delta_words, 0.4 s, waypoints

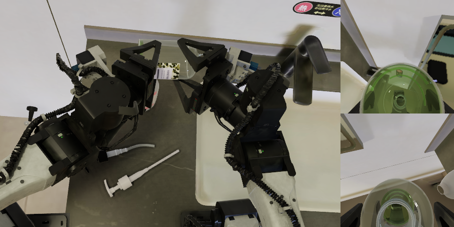R 85 590 300, -67 21 71, 1 96 -27, 94. L 33 589 301, 50 24 83, 1 -96 28, 70. Camera 851, 10 94 32, 99 -11 0

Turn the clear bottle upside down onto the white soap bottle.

R right 40 up 10 near 40 tipright 1 open 1 L right 0 tipaway 0 close 41
